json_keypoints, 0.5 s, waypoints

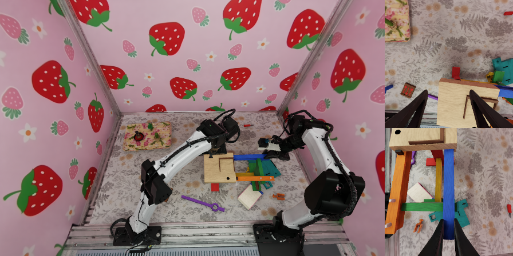R 284 -278 199, 8 48 -87, 100 -4 6, 20. L 304 -16 226, 37 0 -93, 4 -100 2, 76. Camera -107 71 893, 63 -1 -78, -2 -100 0
{"right": {"points": [274.7, -335.9, 304.0, 264.1, -277.6, 197.8, 303.5, -279.2, 200.3]}, "left": {"points": [258.9, -16.5, 337.0, 305.8, -64.1, 226.5, 301.7, 31.4, 225.0]}}

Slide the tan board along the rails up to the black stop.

{"right": {"points": [249.8, -351.9, 251.7, 242.5, -268.9, 164.8, 262.5, -269.5, 164.8]}, "left": {"points": [258.9, -16.6, 337.0, 305.7, -63.7, 226.5, 301.6, 31.0, 225.0]}}
